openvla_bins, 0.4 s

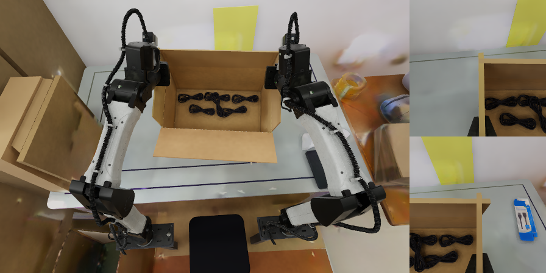R 233 -209 699, 10 -52 85, 99 3 -10, 4. L -151 -225 723, 6 -52 86, 100 3 -5, 4. Camera 895, -2 -48 -88

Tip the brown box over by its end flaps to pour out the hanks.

121 126 111 156 125 121 0 120 133 104 157 126 122 0
